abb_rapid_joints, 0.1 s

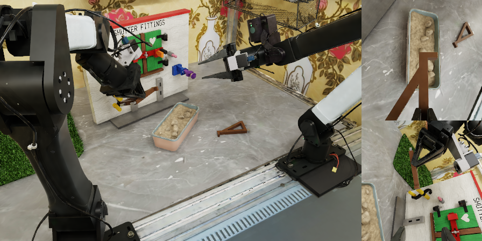R joints 10 64 30 11 -61 -83, 249 -104 220, 26 95 -18, 47 4 88, 36. L joints -28 83 66 -45 30 11, 272 78 182, 15 -63 -76, -73 -59 34, 9. Camera -355 291 545, 73 -39 -56, -47 -88 0
T_ROB_R: MoveAbsJ [10.1,63.8,30.2,11.5,-61.1,-83.0], vmax, fine, tool0;
T_ROB_R: g_MoveTo 36.3;
T_ROB_L: MoveAbsJ [-27.8,83.2,65.9,-44.6,29.7,10.9], vmax, fine, tool0;
T_ROB_L: g_MoveTo 8.5;

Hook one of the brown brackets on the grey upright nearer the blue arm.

T_ROB_R: MoveAbsJ [11.5,65.9,33.1,5.1,-65.3,-92.4], vmax, fine, tool0;
T_ROB_R: g_MoveTo 37.0;
T_ROB_L: MoveAbsJ [-31.2,85.4,71.1,-49.3,34.9,14.2], vmax, fine, tool0;
T_ROB_L: g_MoveTo 0.0;
